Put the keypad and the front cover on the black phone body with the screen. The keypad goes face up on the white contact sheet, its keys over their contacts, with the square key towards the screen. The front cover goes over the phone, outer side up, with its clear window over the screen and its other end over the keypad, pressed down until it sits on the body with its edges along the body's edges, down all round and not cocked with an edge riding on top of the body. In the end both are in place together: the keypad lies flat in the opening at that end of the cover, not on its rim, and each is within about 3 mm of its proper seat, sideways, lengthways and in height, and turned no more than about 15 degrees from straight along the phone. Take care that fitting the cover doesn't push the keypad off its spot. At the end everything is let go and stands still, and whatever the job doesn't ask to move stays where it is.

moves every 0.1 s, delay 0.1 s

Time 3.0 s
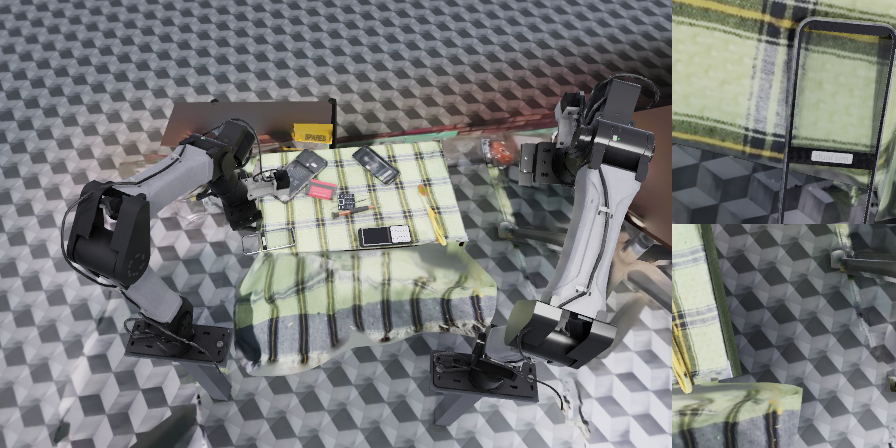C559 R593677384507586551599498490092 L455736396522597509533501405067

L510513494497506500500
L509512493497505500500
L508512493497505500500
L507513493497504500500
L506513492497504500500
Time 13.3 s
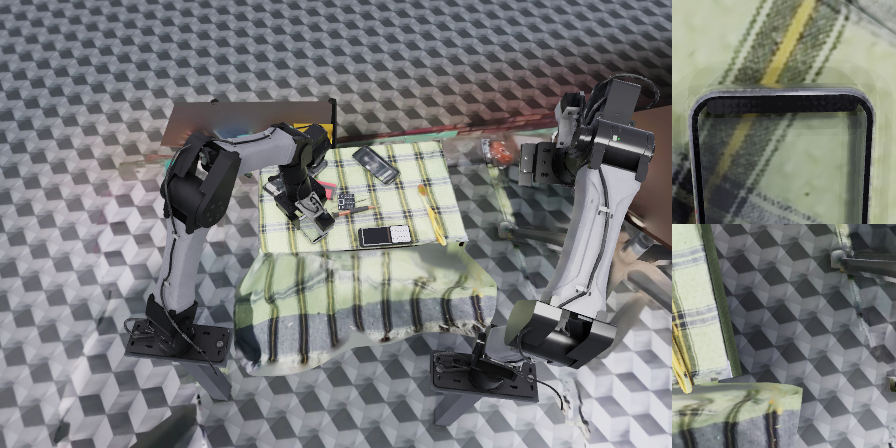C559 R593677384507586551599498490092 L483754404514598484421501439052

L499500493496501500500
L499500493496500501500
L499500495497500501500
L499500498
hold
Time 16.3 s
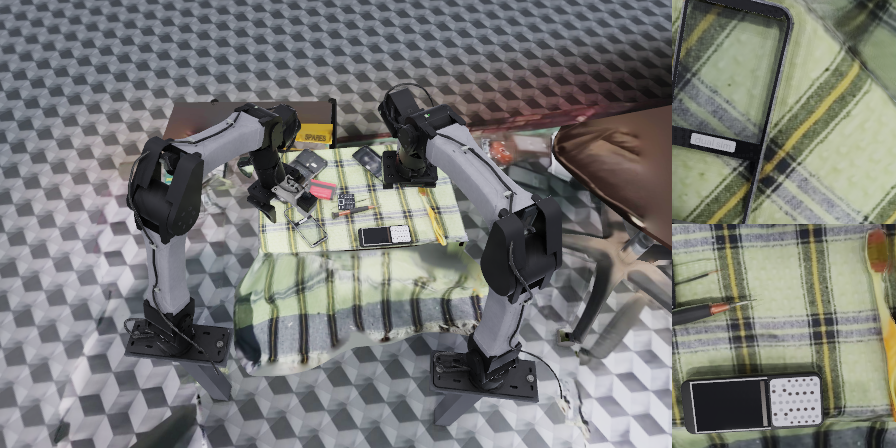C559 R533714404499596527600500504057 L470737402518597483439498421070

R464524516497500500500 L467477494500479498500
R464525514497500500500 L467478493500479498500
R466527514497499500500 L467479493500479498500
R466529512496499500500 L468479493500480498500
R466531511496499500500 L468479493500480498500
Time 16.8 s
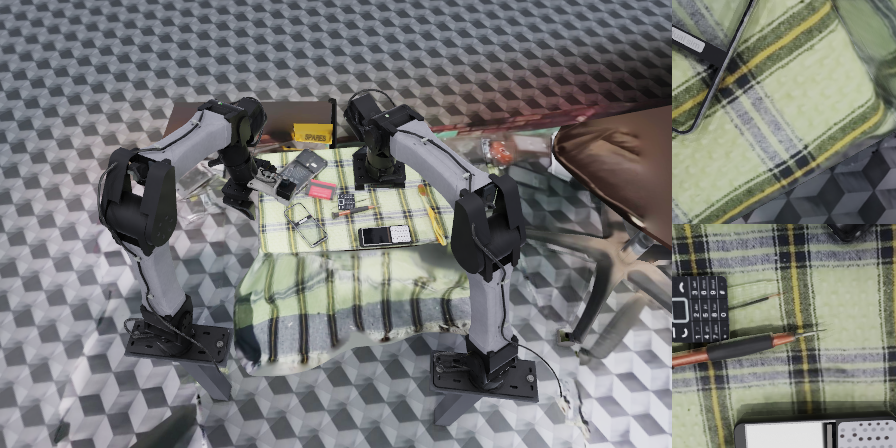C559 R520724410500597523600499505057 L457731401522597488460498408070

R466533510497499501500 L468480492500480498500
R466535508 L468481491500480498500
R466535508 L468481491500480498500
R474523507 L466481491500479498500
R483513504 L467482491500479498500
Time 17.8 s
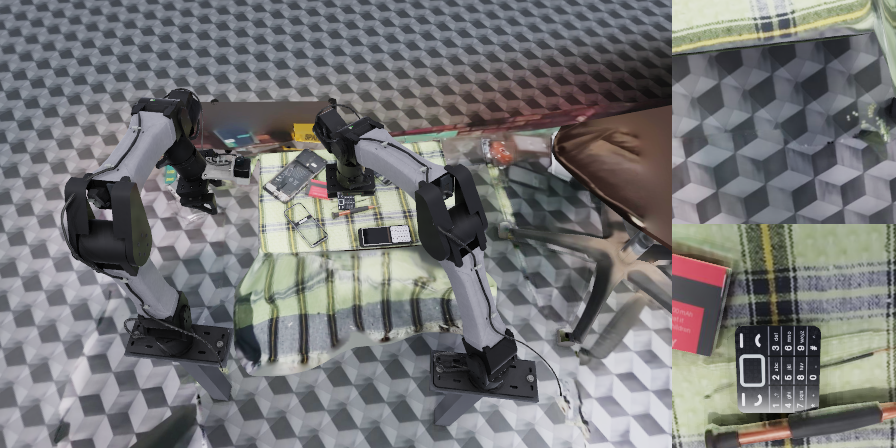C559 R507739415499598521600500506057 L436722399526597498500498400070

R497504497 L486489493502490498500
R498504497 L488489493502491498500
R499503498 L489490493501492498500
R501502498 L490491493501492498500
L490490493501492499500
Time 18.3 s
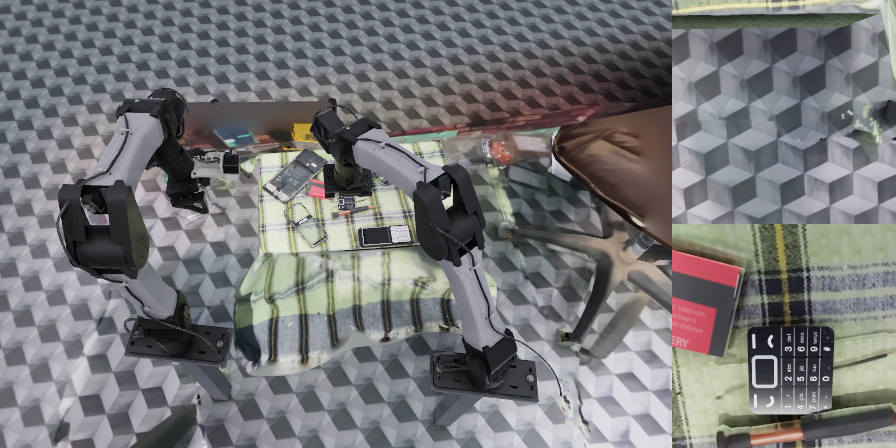C559 R506739414499598520600500507057 L431721399526597500509498400070

L492490494502493499500
L495491494502495499500
L496491495502496499500
L497492496502496499500
L497492496502496499500
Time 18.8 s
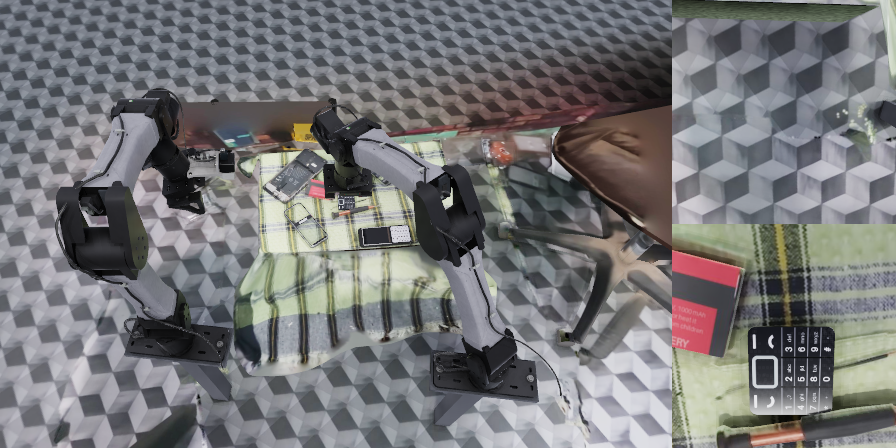C559 R505740414499598520600500507057 L429720398526597500512497401070

L497492496503496499500
L498493497502497499500
L500497497
L500501498
L500502499
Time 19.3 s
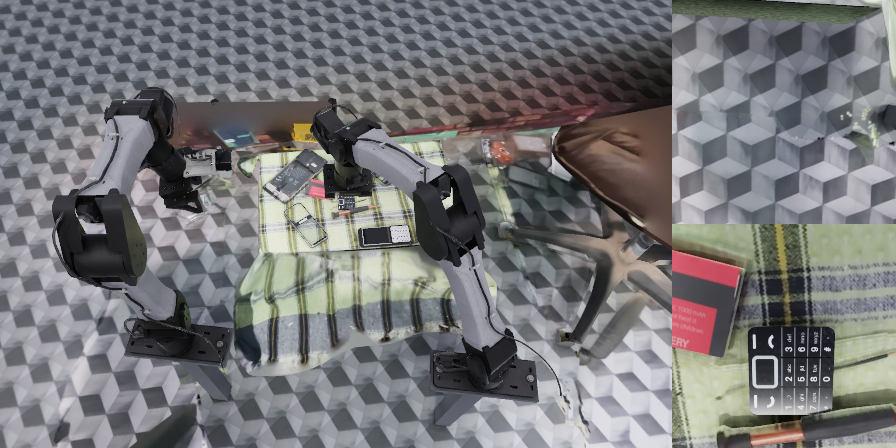C559 R505740414499598520600500507057 L429718397527596504515500401070

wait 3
R502511507
R503521513500501499500
R504522512
R502525512
R503521513
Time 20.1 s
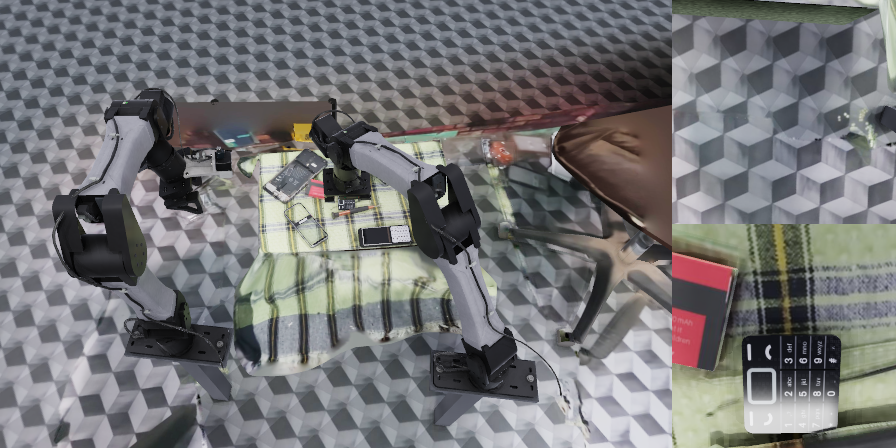C559 R505745415500598518600499507057 L429718397527596503516499401070

R503520513
R505522511
R506522508
R506519506
R506514505
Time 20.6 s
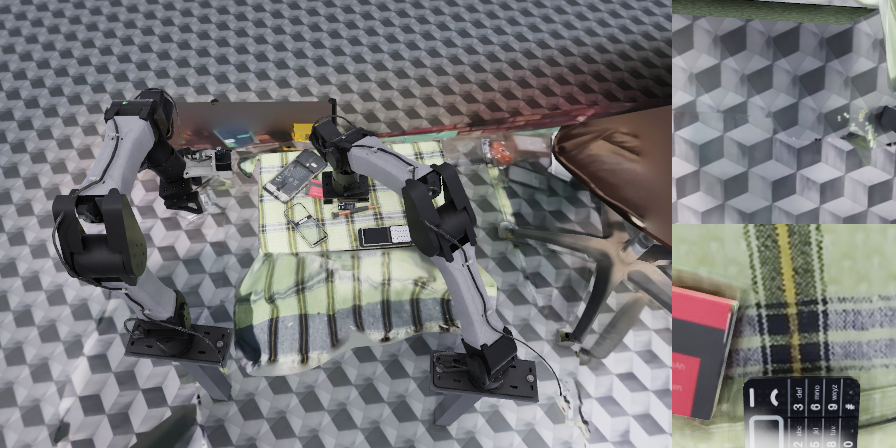C559 R505750417499598520600500506057 L429718397527596503516499401070

R505513504
R504514503
R505515502
R505514502
R505513503
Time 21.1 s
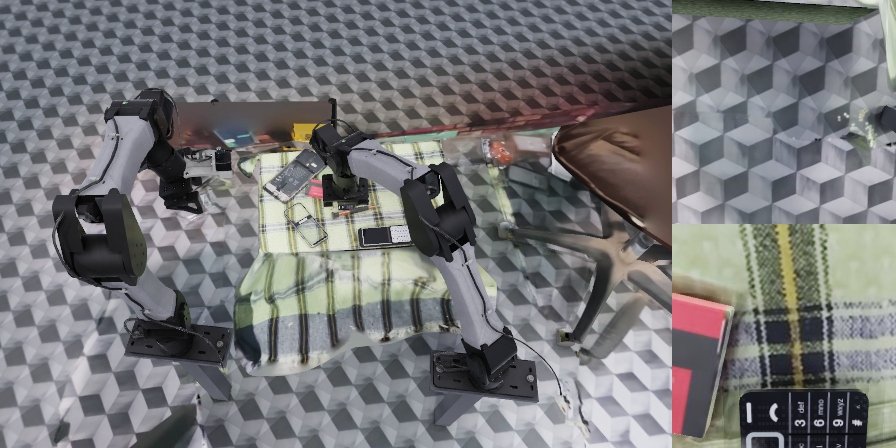C559 R504753417499598520600500506057 L429718397527596503516499401070

R504512503
R504511503
R505510502
R505509502
R505509501
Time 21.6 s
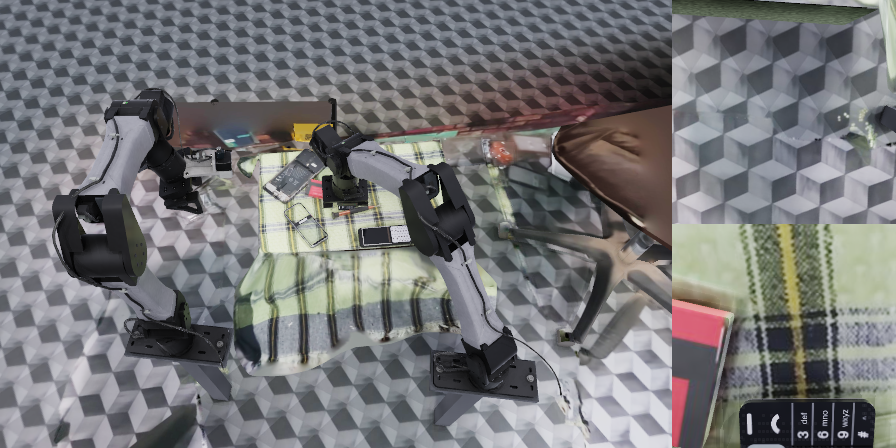C559 R504754417499598520600500506057 L429718397527596503516499401070

R505509501
R505508501
R505506502
R505506502
R505506502
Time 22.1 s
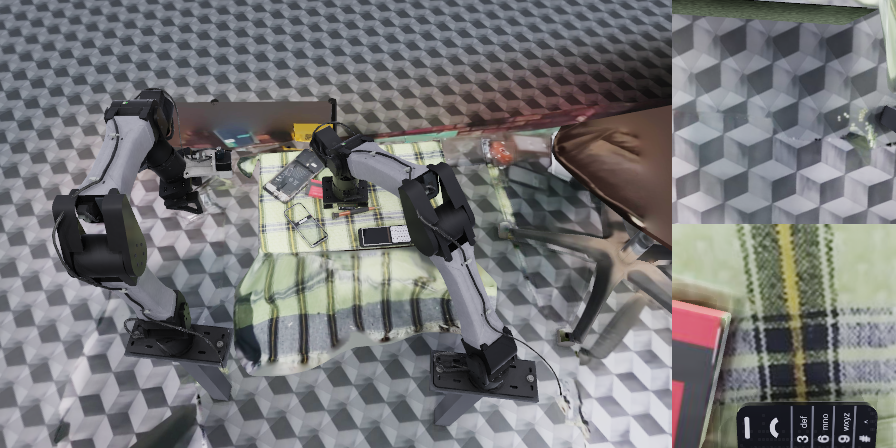C559 R504754417499598520600500506057 L429718397527596503516499401070

R505505502
R505506502
R505506502
R504505501
R504505501
R504505501
R504505501
R502503500499500499495
R501500500499500499495
R500500499499500499494
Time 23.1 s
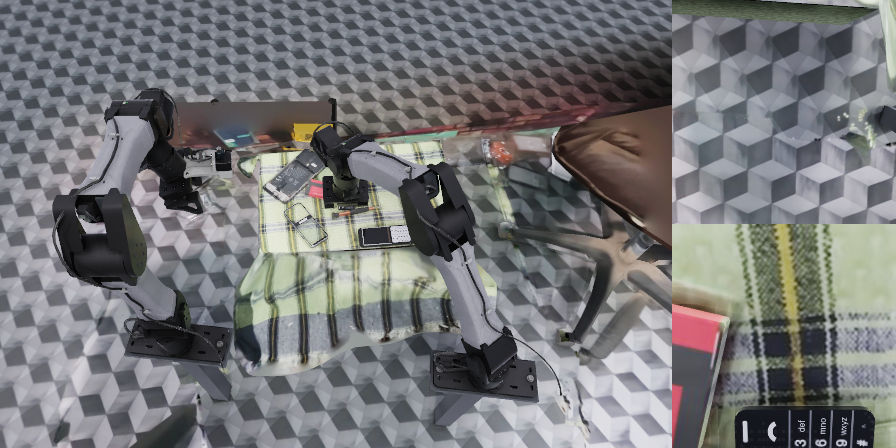C559 R505754418499598521600500506054 L429718397527596503516499401070

R499500498499500499494
R499500498499500499494
R499500498499500499494
R500500498499500499494
R499500498499500499494
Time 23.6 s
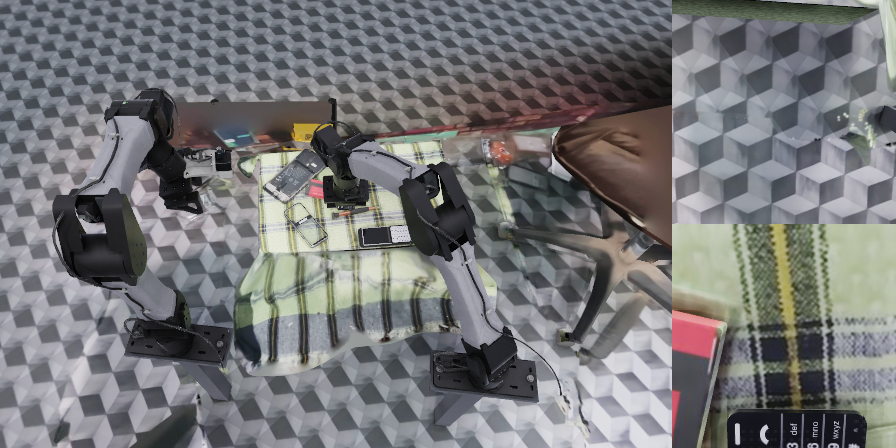C559 R505754418499598521600500506043 L429718397527596503516499401070

R499500497499500499494
R500500497499500499494
R499500498499500499494
R499500499499500499495
R499500499499500500507
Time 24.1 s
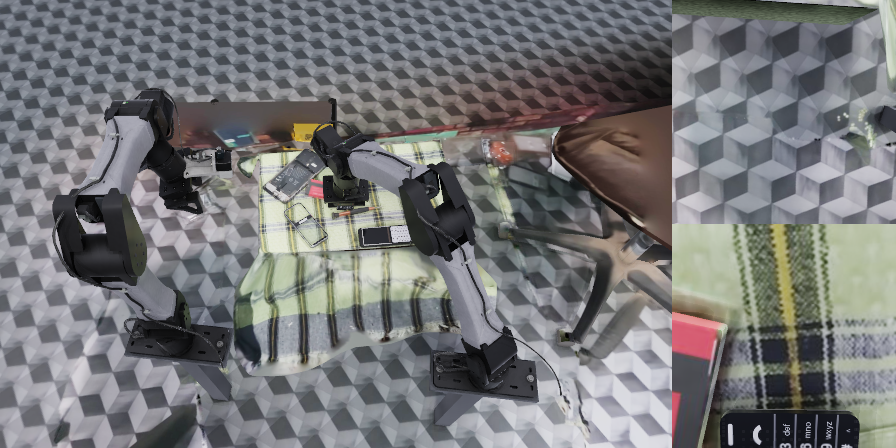C559 R505754418499598521600500506039 L429718397527596503516499401070

hold
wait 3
R501500502
R503500504
R502499505
R503498507
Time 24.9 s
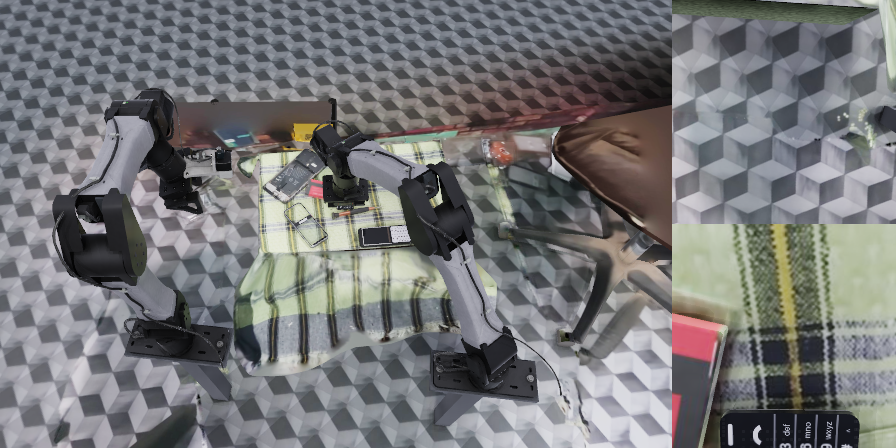C559 R505754418499598520600499506039 L429718397527596503516499401070

R503496508
R503494507
R504488506
R504482505
R504475504
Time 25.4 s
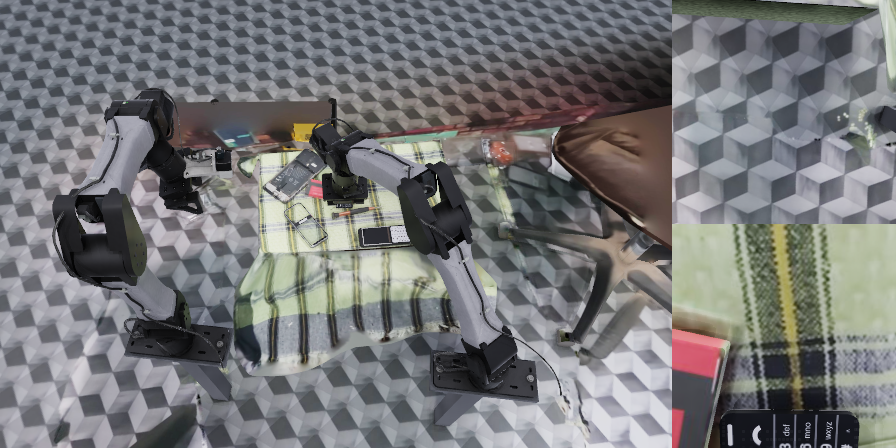C559 R505754419500598520600499506039 L429718397527596503516499401070

R503467504
R501470504
R500475504
R501481503
R501482504
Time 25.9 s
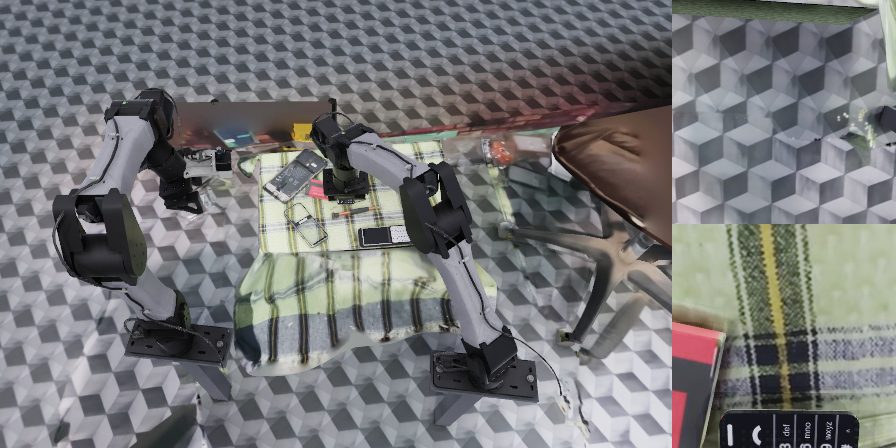C559 R505751419501598518600498506039 L429718397527596503516499401070

R500481505503499502500
R499481506503499502500
R499482505503500502500
R499485504503500502500
R500489502
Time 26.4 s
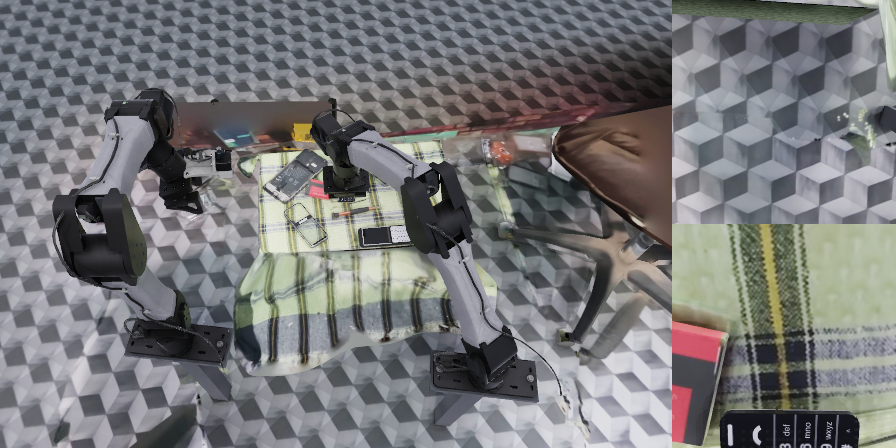C559 R505749420501598518600498506039 L429718397527596503516499401070

R500490501
R499490501
R499491500
R499495500
hold
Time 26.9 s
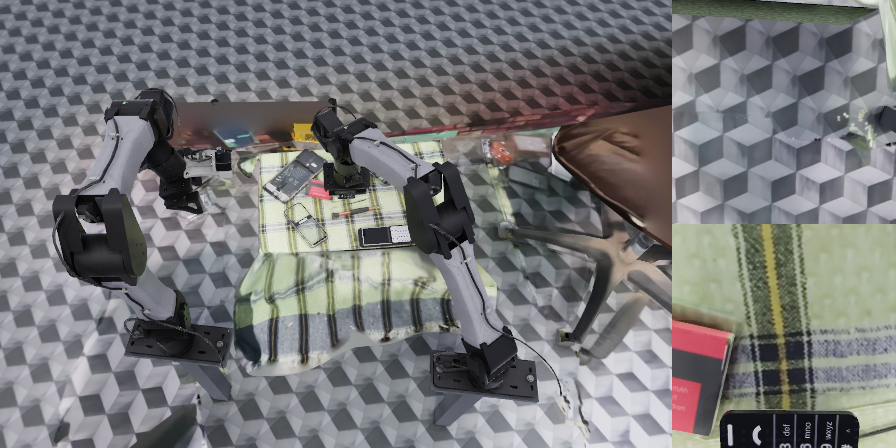C559 R505746421499598520600499506039 L429718397527596503516499401070

R500504499
R501504499
R500504499
R500504499
R501504499
R500504499
R500504499
R500503499
R500504499
R513492487
R525481475499498500500
R532477470
R529473477505498503500
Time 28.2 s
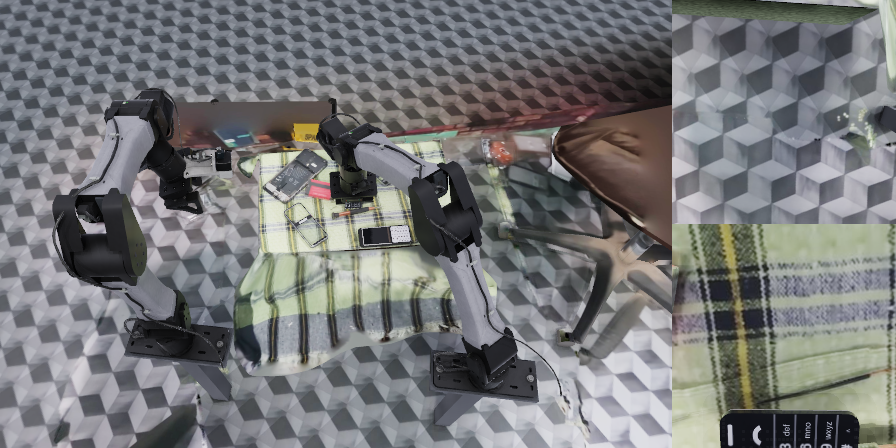C559 R511747413503599515600496507039 L429718397527596503516499401070

R524480482506497504500
R523492482505497503500
R523498482504497503500
R521498484504497503500
R512494493505497504500
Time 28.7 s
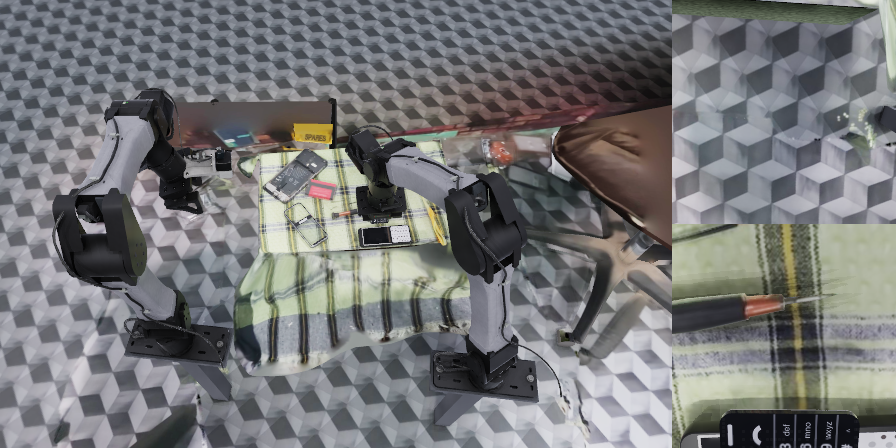C559 R525743400503599515600496508039 L429718397527596503516499401070

R507494497506497504500
R506496498505498503500
R508499496504498503500
R507498497504499503500
R505497499504499503500
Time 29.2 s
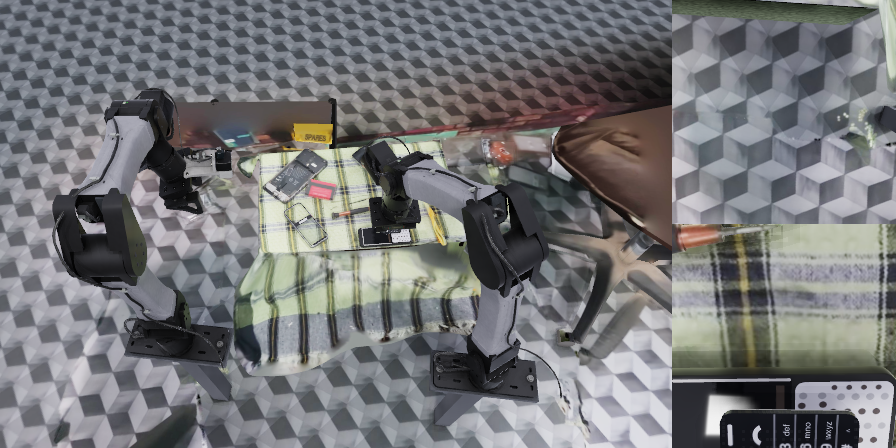C559 R531743394502599516599497510039 L429718397527596503516499401070

R502496501504499503500
R502496502504499503500
R502497501504499502500
R503497501503499502500
R502496502503499502500
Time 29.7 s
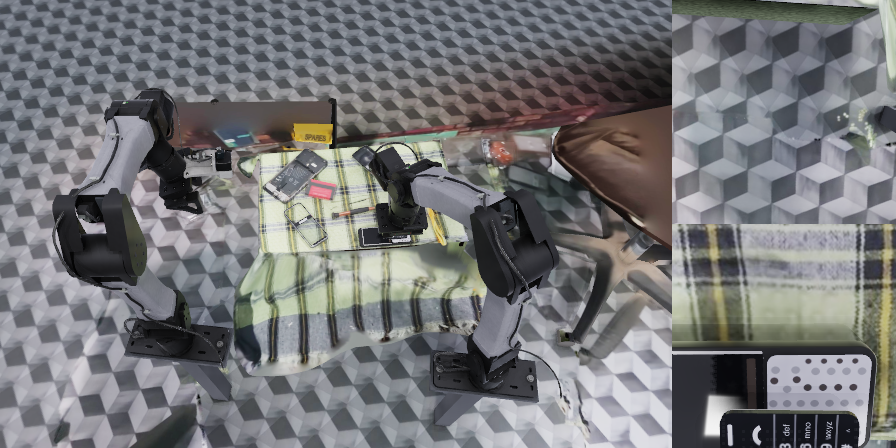C559 R534744391501599517599497510039 L429718397527596503516499401070

R500496504504499502500
R498495505504499502500
R497495506503499502500
R497495507503499502500
R497495507503499502500
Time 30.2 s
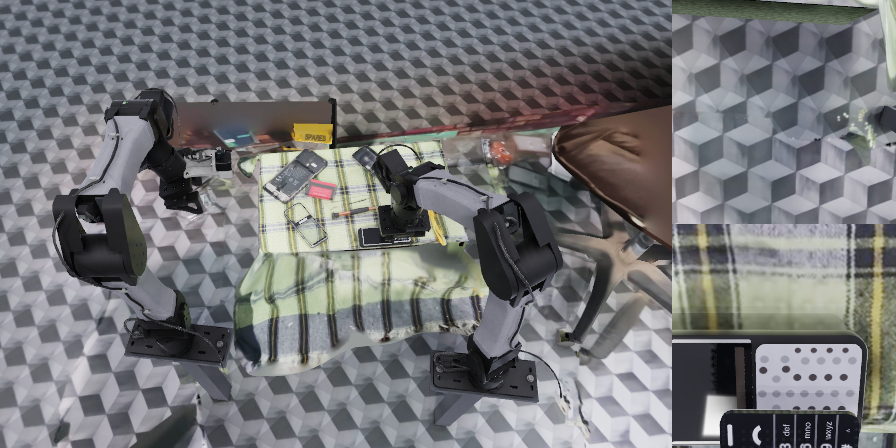C559 R535744391501599517599497511039 L429718397527596503516499401070

R497495506503499502500
R497495506503500502500
R497496505503500502500
R498497504
R499498502
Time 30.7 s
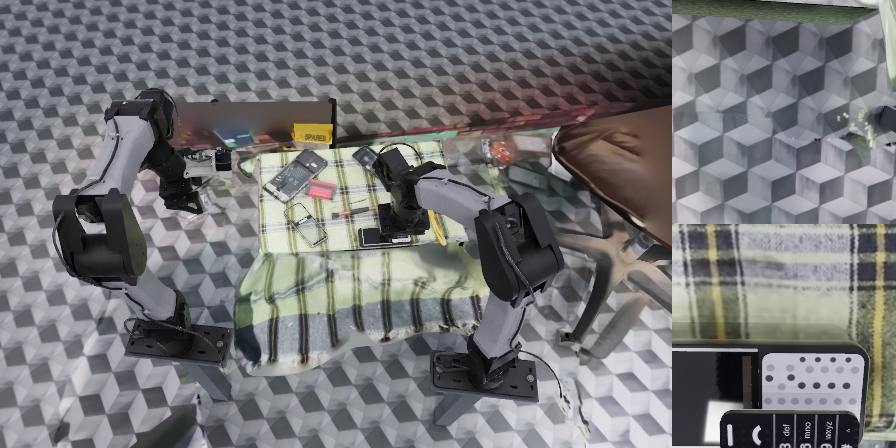C559 R534743392499598519599498511039 L429718397527596503516499401070

hold
hold
hold
R503507502
R506512503
R507515503
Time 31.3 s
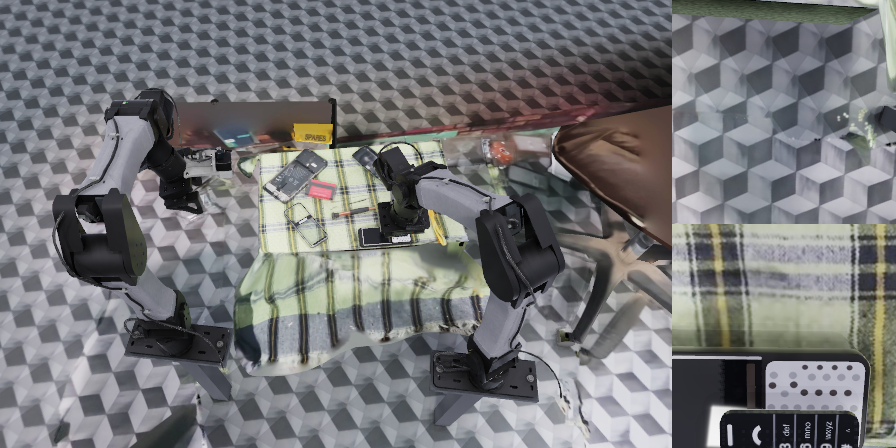C559 R534743393498598521599499511039 L429718397527596503516499401070

R506517501
R504517501
R504518501
R504517499497499499500
R503518498496499499500
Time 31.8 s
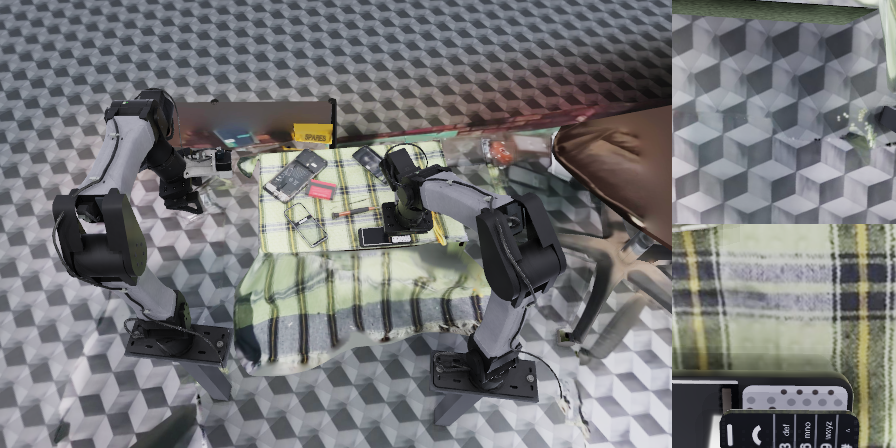C559 R536745395497597523599500511039 L429718397527596503516499401070

R502520497496499498500
R502521496496499498500
R503521495496500498500
R502519495496500498500
R502517496496500498500
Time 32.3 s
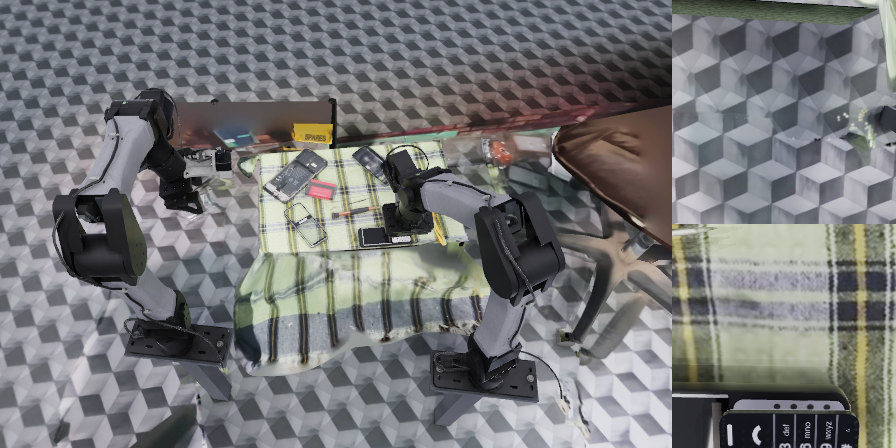C559 R537747395497597523599500511039 L429718397527596503516499401070

R502516496496500498500
R502516495496500498500
R502515495495500498500
R502515495495500498500
R502513495496500498500
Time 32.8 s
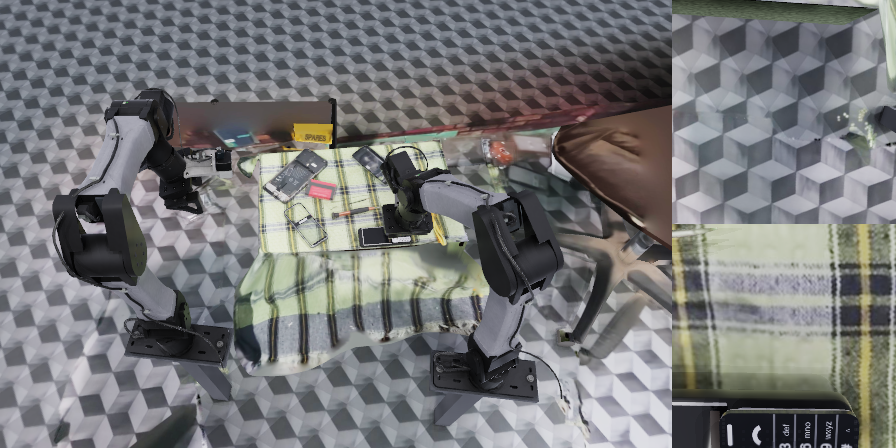C559 R537749395498597523599500511039 L429718397527596503516499401070

R502507497
R501502498
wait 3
R500501500
hold
R500502499
hold
hold
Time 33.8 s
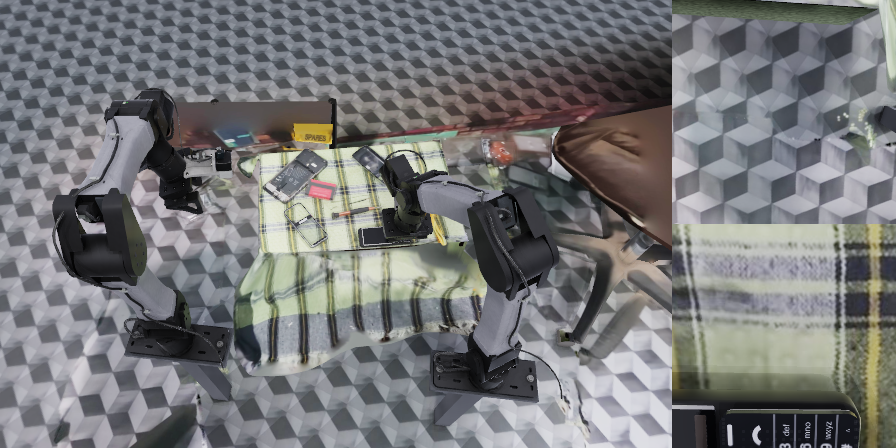C559 R537751394499598520599499512039 L429718397527596503516499401070

hold
hold
R500500500500500500530
R500500500500500500530
R500500500500500500517
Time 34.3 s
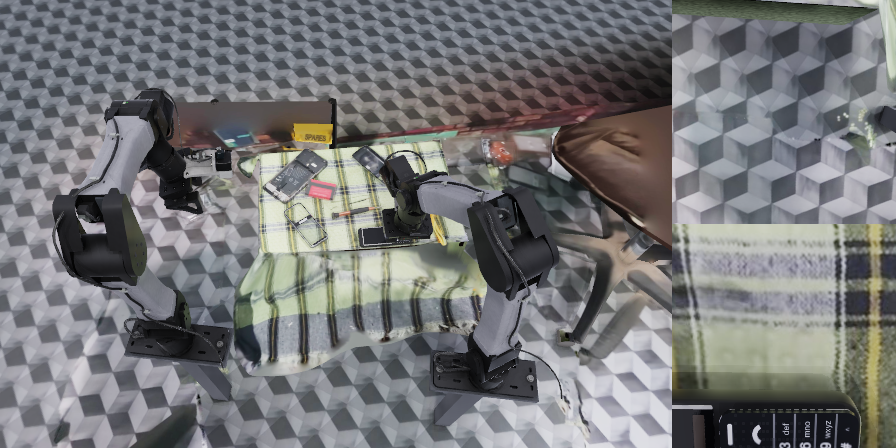C559 R537751394499598520599499512060 L429718397527596503516499401070

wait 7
R500498500
R500495500
R499489498
R498482497
R497471495
R496460494
R494454492
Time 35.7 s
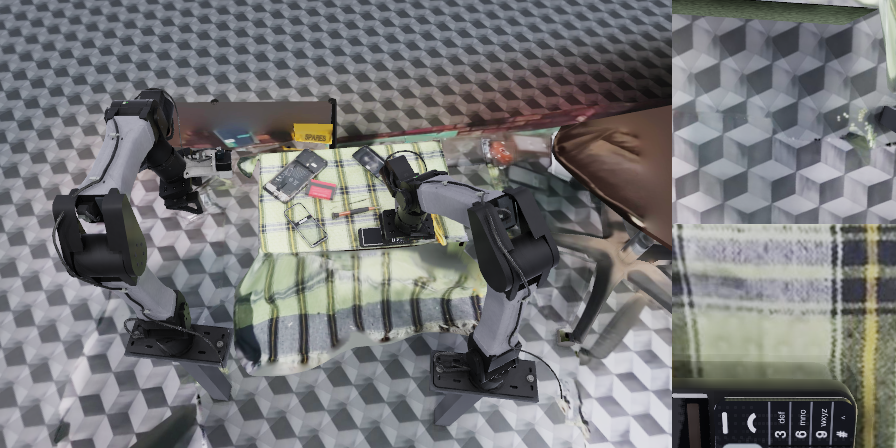C559 R538750393499598518599498512068 L429718397527596503516499401070

R493453490
R494465490
R497476493
R498483496
R498483498
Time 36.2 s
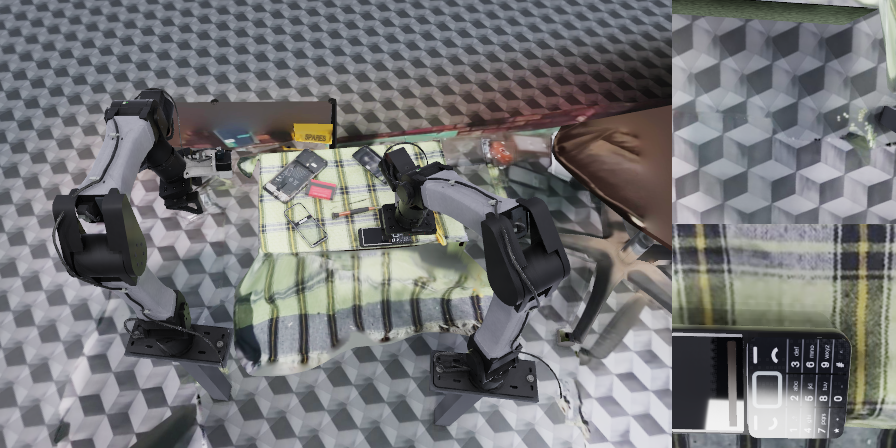C559 R537742391499598519599499512068 L429718397527596503516499401070

R497483500
R497483501
R497484501503501501500
R498489501
R500495500
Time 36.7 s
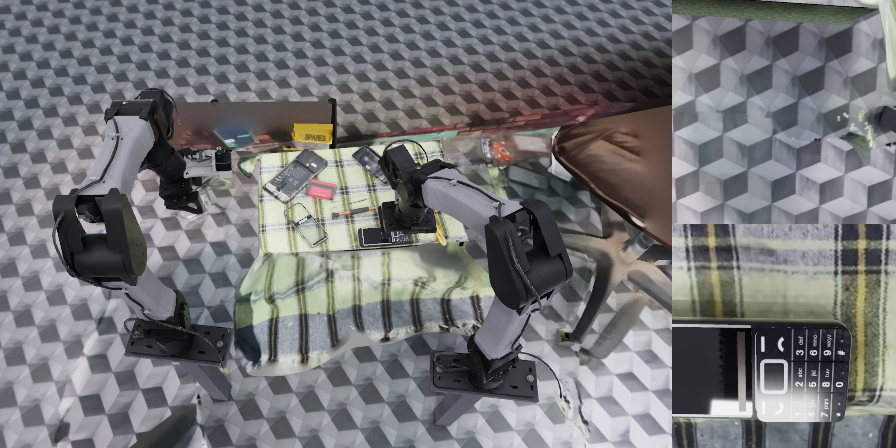C559 R536738390498598520599500512068 L429718397527596503516499401070

hold
hold
hold
R501500502
hold
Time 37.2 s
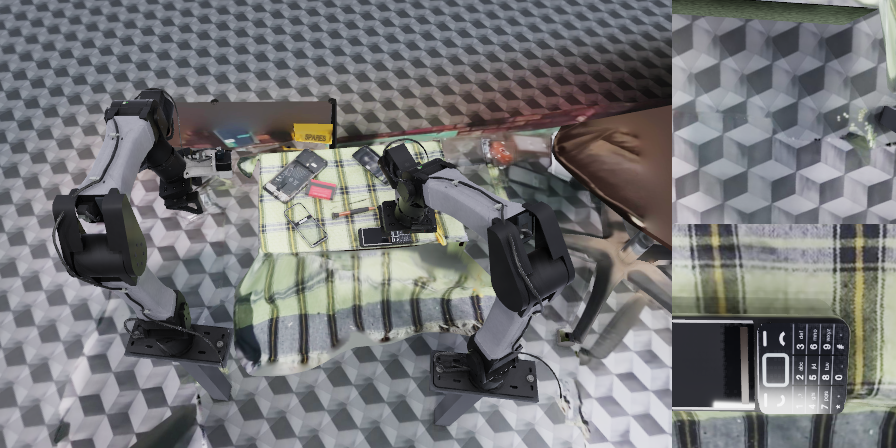C559 R536738390498598520599500511068 L429718397527596503516499401070

hold
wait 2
R485500504499495500500
R470499507498490500500
R460501509497487500500
R458507506495486498500
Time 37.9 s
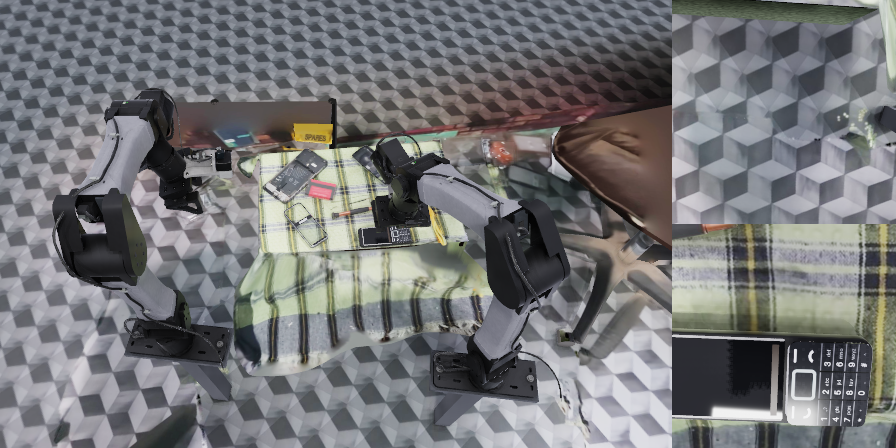C559 R530735393496597522599500515068 L429718397527596503516499401070

R461510502493485497500
R462509502493485497500
R461510501492484498500
R460512501492484498500
R461514499492484498500
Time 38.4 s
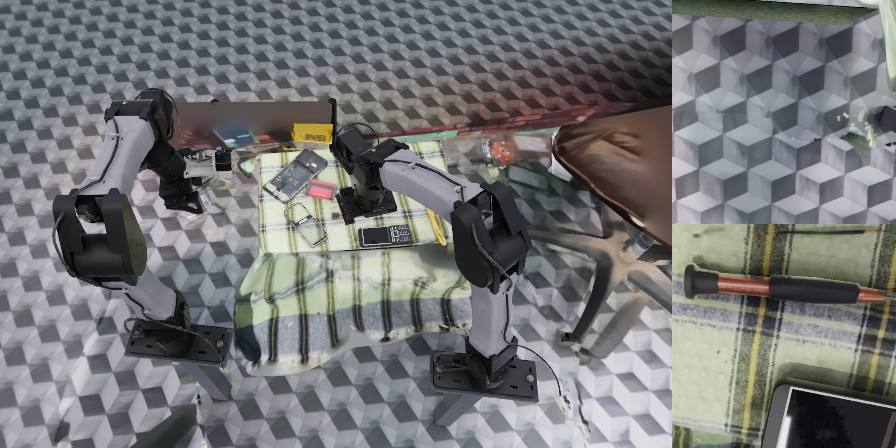C559 R513734398494598520595499532068 L429718397527596503516499401070

R460517498491483497500
R461518498491483497500
R463518498491484497500
R476518494491488497500
R482518492492490497500
